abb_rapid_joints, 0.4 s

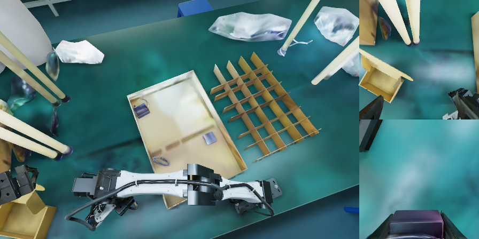R joints 68 145 136 -73 -13 -53, 161 187 61, -16 22 -96, 84 54 -2, 60. L joints 13 77 99 -84 7 11, 277 352 321, 49 -1 -87, 0 -100 1, 92. Camera 68 -15 819, 39 -15 -91, -36 -93 0
T_ROB_R: MoveAbsJ [67.7,145.5,135.8,-72.8,-12.9,-53.3], vmax, fine, tool0;
T_ROB_R: g_MoveTo 60.2;
T_ROB_L: MoveAbsJ [12.6,77.2,99.1,-83.8,7.2,11.1], vmax, fine, tool0;
T_ROB_L: g_MoveTo 91.8;

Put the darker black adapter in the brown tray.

T_ROB_R: MoveAbsJ [60.2,128.9,119.4,-67.9,-12.3,-35.2], vmax, fine, tool0;
T_ROB_R: g_MoveTo 19.1;
